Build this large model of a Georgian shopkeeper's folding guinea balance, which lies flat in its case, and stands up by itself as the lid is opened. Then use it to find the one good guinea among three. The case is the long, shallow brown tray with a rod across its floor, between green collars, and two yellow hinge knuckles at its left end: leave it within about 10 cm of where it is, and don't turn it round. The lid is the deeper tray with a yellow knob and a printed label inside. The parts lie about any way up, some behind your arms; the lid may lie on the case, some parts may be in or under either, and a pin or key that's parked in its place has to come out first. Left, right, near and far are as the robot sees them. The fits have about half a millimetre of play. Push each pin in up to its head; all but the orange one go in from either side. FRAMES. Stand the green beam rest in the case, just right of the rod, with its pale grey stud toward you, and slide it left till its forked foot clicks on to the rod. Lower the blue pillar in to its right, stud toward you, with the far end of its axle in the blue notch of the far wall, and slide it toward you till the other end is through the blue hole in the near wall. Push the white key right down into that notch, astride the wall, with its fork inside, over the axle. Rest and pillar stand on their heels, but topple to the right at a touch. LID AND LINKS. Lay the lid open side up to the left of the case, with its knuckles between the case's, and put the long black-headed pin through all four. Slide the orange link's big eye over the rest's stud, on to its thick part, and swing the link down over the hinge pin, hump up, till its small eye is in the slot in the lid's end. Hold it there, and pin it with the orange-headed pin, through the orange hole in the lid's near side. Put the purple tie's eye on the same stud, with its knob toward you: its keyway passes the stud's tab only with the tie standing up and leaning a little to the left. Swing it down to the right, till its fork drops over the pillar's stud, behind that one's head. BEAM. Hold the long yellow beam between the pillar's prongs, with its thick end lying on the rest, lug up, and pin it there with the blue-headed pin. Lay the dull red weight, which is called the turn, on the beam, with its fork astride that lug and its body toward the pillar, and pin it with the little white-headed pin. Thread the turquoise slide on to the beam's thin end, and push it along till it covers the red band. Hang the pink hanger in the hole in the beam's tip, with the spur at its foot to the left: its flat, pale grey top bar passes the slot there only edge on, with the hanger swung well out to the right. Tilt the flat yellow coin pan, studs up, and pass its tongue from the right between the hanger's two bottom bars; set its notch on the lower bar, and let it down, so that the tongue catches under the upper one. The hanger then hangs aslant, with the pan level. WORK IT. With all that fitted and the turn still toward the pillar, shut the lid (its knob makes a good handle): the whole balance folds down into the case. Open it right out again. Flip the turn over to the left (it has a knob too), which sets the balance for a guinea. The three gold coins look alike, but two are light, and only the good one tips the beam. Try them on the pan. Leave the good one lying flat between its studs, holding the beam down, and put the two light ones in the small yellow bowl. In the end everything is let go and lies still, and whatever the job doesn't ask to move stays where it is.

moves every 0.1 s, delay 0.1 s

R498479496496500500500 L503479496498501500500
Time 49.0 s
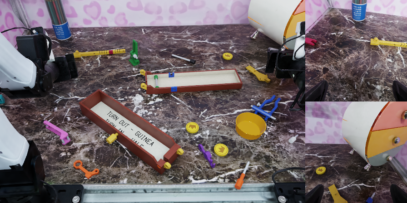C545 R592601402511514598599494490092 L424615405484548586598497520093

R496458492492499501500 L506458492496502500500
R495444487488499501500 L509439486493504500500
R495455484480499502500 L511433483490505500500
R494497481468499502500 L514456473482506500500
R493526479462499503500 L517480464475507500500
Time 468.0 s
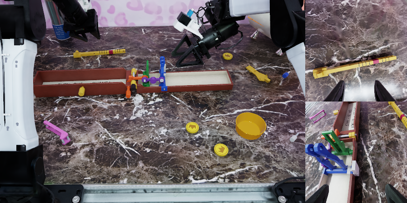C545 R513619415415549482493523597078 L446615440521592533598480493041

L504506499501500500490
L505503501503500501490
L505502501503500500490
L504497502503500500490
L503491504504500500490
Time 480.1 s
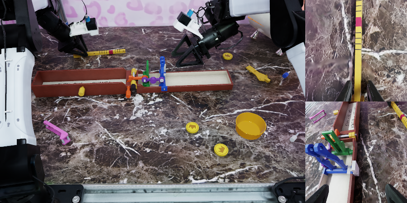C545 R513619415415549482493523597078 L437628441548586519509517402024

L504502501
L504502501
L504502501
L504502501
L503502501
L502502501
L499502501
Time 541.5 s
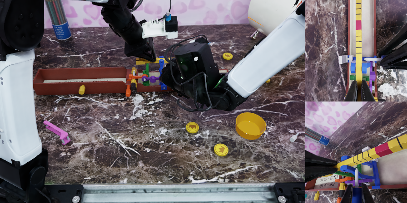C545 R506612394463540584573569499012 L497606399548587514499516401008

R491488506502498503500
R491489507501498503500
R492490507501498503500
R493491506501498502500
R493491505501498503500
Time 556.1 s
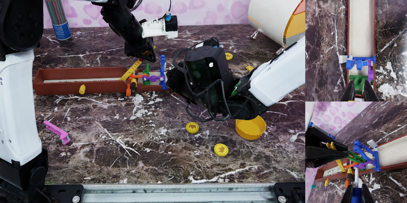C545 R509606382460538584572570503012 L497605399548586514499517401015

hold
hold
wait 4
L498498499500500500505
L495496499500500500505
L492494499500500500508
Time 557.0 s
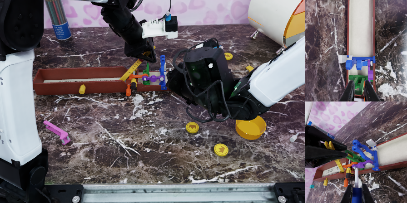C545 R509606382460538583572569503012 L497606399548587514499516401019

L490491499501500500505
L487492499500499498500
L485492499500498497500
L484495498498497495500
L484496497498497493500
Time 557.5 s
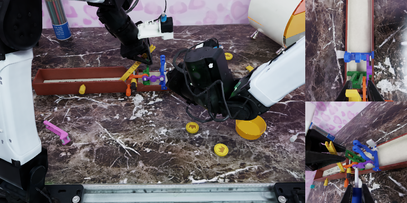C545 R509606382460538584572570503012 L493607398548587511500512401024

L486495497498497492500
L488494498499497491500
L490492501501497491500
L492491501502498492500
L493490502502498493500
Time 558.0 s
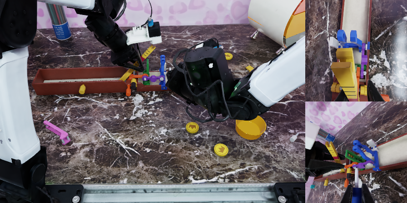C545 R508606382460538584572570503012 L488611397554584506505504400024

L496488503503499494500
L496488503503499494500
L495490502503498494500
L493493501502498494500
L493492501502498495500
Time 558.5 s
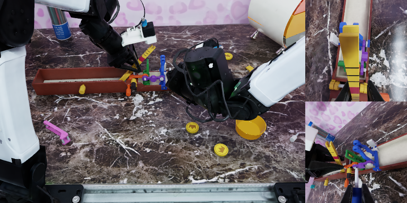C545 R508606382460538583572570503012 L486613396557582505508501400024

L496489503503499496500
L499488503504499497500
L499488502504500497500
L499488502504499497500
L499489502504499498500
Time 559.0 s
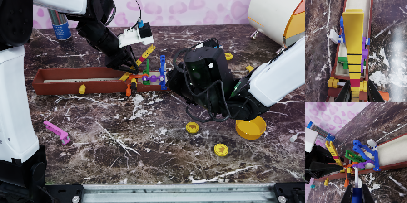C545 R508606382460538583572570503012 L485613396559580505508500400024

L499490502504499498500
L500492503503500499500
L499496501
hold
hold
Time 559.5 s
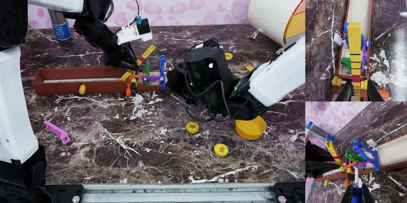C545 R508606382460538583572570503012 L485610397561579508509504400024

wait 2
L500500501
L500499501499500500500
L500499502499500500493
L500499502499500500493
L500499502499500500488
L500499502499500500489
L500499502499500500492
L500500501499500500495
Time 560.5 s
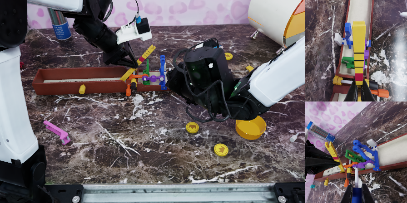C545 R508606382460538583572570503012 L484609397560579508509504400008

L501502501499500500495
L501503501499500500495
L501503501
L501503500
hold
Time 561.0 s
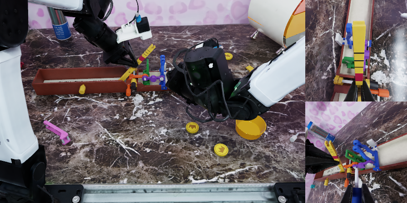C545 R508606382460538583572570503012 L484609397560579508509503400008

hold
L499494501
L497487502
L493472503
L489462502
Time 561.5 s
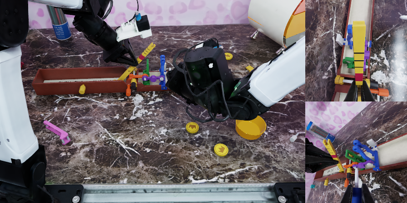C545 R508606382460538583572570503012 L484606399561579508509503400008

L484460495500501503494
L482461487499501507494
L483478474498503514494
L482491466498503521494
L480506463498503526494
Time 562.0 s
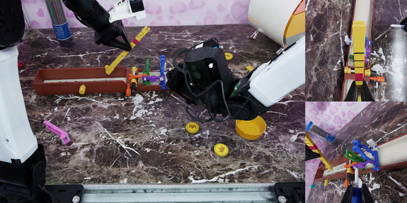C545 R508606382460538583572570503012 L479596398555583507508503400007

L479516463498503528494
L476525463498502530494
L473529465498502531494
L472530467500501531494
L472530469501501530494
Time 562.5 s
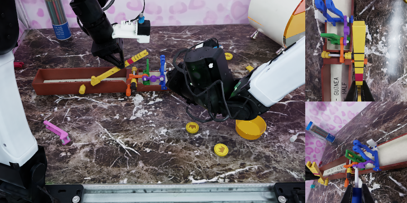C545 R508606382460538583572570503012 L475604385527596500501500400007

L472531471502500529494
L474529478503500527494
L477523485504500523494
L480518490505499519494
L482516493505499516494
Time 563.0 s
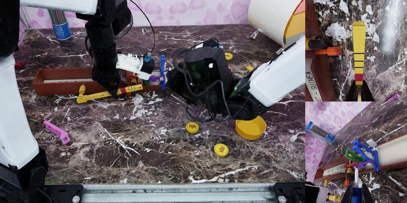C545 R508606382460538583572570503012 L469616374501600497497497400008

L484516493504499514494
L486514494503499512494
L487512494503499511494
L488512494502499511494
L488513493501500510494
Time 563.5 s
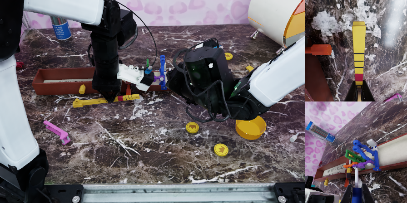C545 R508606382460538583572570503012 L467620373492600499498499400008

L488513493501500510494
L488512493501500510494
L489510493501500510494
L489508494501500508494
L489506495501500507494
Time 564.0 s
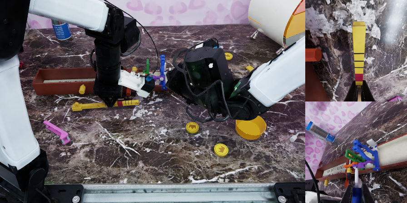C545 R508606382460538583572570503012 L467623371488599499497499400008

L489504496501499507494
L490503496501499507494
L490503496501499507494
L490503496500500507494
L491503496500500505494
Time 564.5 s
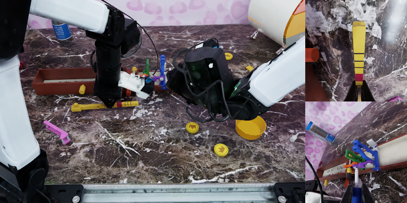C545 R508606382460538583572570503012 L466624371486599500498500400008

L494502497500500504494
L496501497
L499500499
L499499499
hold
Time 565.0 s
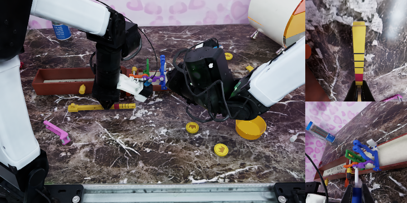C545 R508606382460538583572570503012 L464624371482598501498500400008

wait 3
L499504499
L499508499
L499510500
L500511502
L502510505
L503510505
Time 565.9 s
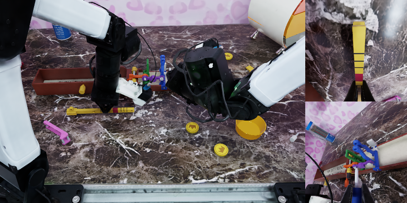C545 R508606382460538583572570503012 L463627369481598498498498400008

L503510505
L503509505
L503506505
L503504505
L503503505501500499514
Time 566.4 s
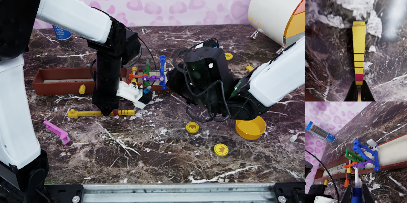C545 R508606382460538583572570503012 L463629369481598499498498400008

L502503504500500499513
L502502504500501499511
L502501504
L502500505
L502499505
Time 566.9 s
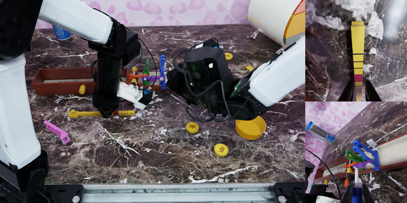C545 R508606382460538583572570503012 L463630369481598499497498400019

L501499504
L501499503
L501499502
hold
hold
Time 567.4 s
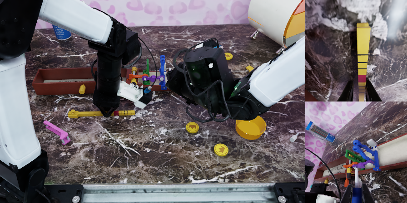C545 R508606382460538583572570503012 L464630370481598499497499400019

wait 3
L502495499
L504490499
L504483499
L504479496
L496474494499500498500
L490469493499499496500
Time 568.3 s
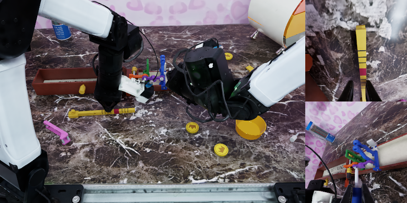C545 R508606382460538583572570503012 L465626372482598500497500400019

L477474491500500490508
L465481493500500485508
L461491490499501483508
L468498490499504484500
L481500493500506485500
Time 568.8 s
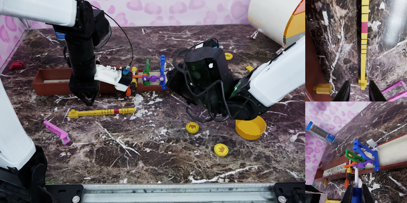C545 R508606382460538583572570503012 L450619371496600499503499400030

L493499495501507488500
L496498496502506489508
L496497496502505490508
L494498495502503491505
L495498495502503492500
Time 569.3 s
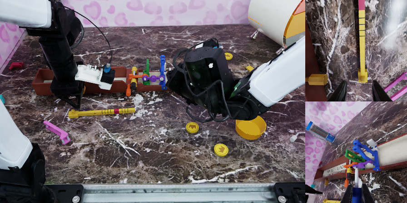C545 R508606382460538583572570503012 L444619371507600500500499400038

L497498495501503492500
L497497495501503493500
L497497495501503493500
L497497495501502493500
L500498494501502494500
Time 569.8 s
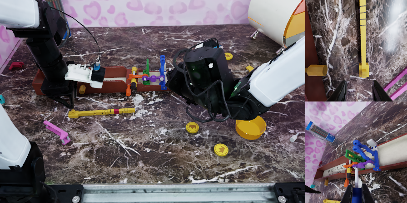C545 R508606382460538583572570503012 L440619372512599500499500400038

L503498494501502495500
L506498493500502496500
L506498493500501497500
L505498493500501497500
L505498493
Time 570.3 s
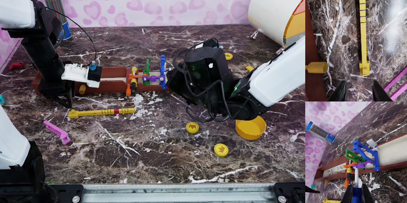C545 R508606382460538583572570503012 L440619371515599500498500400038

L504498495
L503499496
L502500497
L501501497
hold
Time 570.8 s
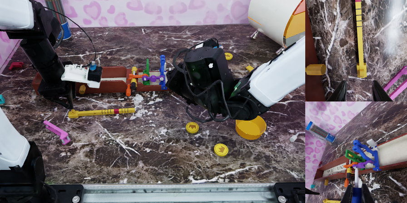C545 R508606382460538583572570503012 L441619370517599501498501400038

hold
L499509498500497500500
L499516496499495500500
L499517498500495501500
L500515504502495501500
L500513508503496501500
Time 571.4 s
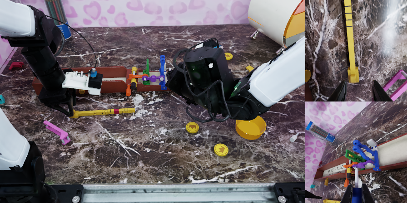C545 R508606382460538583572570503012 L441623367517599498500498400038

L501514507502496501500
L500511507502497501500
L500511507
L500512506
L501514506
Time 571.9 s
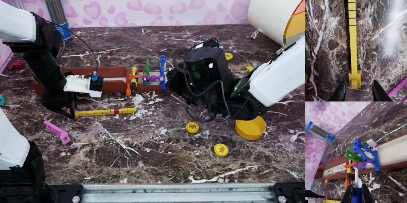C545 R508606382460538583572570503012 L441626368517599501502501400038

L501514505
L501513505
L501510505
L501508505
L501506504
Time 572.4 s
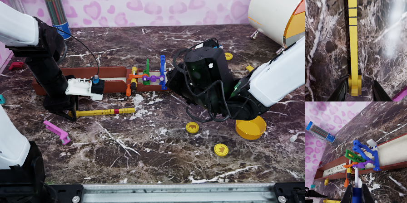C545 R508606382460538583572570503012 L442628368517599501503501400038

L500506504
L500506503
L500506503
L500505502
L499502502
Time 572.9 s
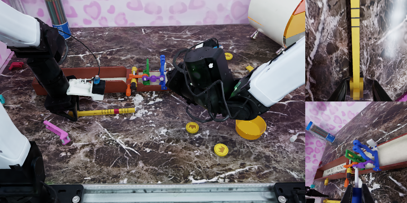C545 R508606382460538583572570503012 L442629369517599501503500400038

L499501501
hold
hold
L499500500500500500495
L499500500500500500495
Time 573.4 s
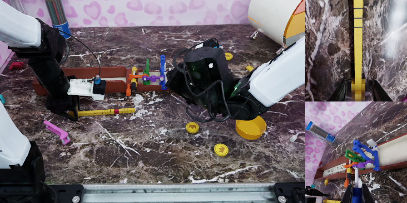C545 R508606382460538583572570503012 L442630369517599501504501400037

L499500500500500500490
L499500500500500500490
L499500500500500500490
L500500500500500500490
L500500500500501500490
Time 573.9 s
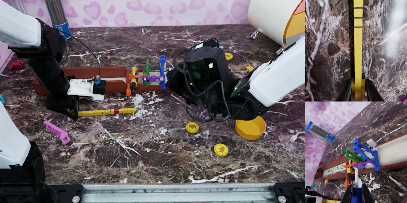C545 R508606382460538583572570503012 L442630369517599501504501400019

L500500499500501500491
L500500499500500500492
L500500499500500500495
L500500499499500500495
L500500499500500500505
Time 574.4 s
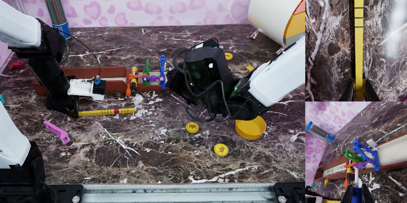C545 R508606382460538583572570503012 L442630369517599502504501400018

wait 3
R496503509498501504500 L499487500
R492506518497502508500 L498474500
R487507523496502512500 L500459502
R484503525497501515500 L502447508
R483496520498500516500 L503449508
R485491513499500513500 L509457511
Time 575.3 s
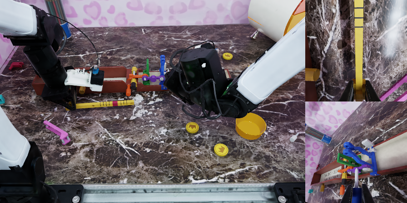C545 R507612389460540582567574497012 L442618371516599503504502400018

R488489507500500510500 L514463514498501500500
R491489504501500507500 L519464521
R493492503501500506500 L522468525
R494493503501500505500 L523472525498499500500
R494494503500500504500 L525474524
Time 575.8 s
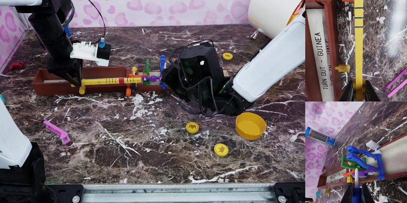C545 R505610390458537583563578497012 L449606380516599502500502400018

R495495502500500503500 L527476524
R497497501 L530477524499498500500
L531478523499499500500
L533481522
L535483521
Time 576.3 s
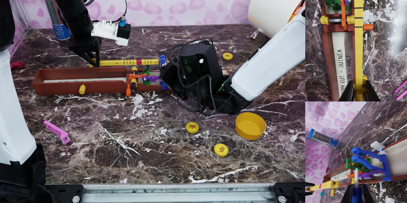C545 R504609391457536583560580497012 L462599391516599502498502400018

L535486519499498500500
L538489517
L538492515499498499500
L536493513
L526494509
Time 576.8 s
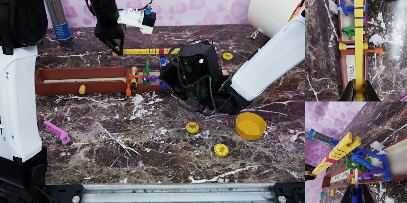C545 R504609391457536583560580497012 L477597398516599501496501400018

L521496506
L518498504
L518499506500498499500
L518499506
L515498506
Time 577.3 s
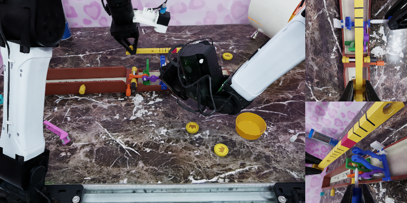C545 R504609391457536583560580497012 L484599400516599499497500400018

L513497505
L512496505
L512497505
L512497505502499499500
L511497505
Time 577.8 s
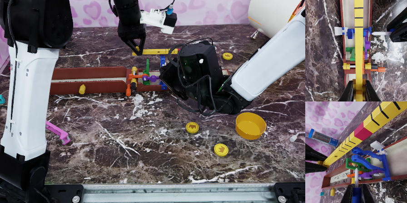C545 R504609391457536583560580497012 L488600400516599499497499400018

L508496505
L506495506
L504494506
L504494506
L504494506
L504494506
